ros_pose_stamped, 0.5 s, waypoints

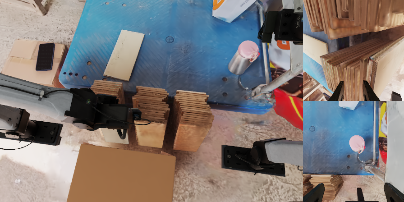R 278 -342 315, 46 0 -89, 2 -100 1, 92. L 115 109 72, 53 -3 -85, -85 1 -53, 30. Camera -104 -57 717, 37 5 -93, 13 -99 0
right_pose: {position: {x: 0.2783, y: -0.3416, z: 0.3148}, orientation: {x: 0.972, y: 0.012, z: 0.235, w: 0.005}}
right_gripper: {position: 0.0922}
left_pose: {position: {x: 0.1146, y: 0.1093, z: 0.0723}, orientation: {x: -0.675, y: 0.685, z: -0.202, w: 0.185}}
left_gripper: {position: 0.0302}

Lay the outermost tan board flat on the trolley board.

right_pose: {position: {x: 0.2783, y: -0.3416, z: 0.3149}, orientation: {x: 0.972, y: 0.012, z: 0.235, w: 0.004}}
left_pose: {position: {x: 0.0687, y: 0.1205, z: 0.0654}, orientation: {x: -0.695, y: 0.690, z: -0.141, w: 0.146}}
left_gripper: {position: 0.0296}
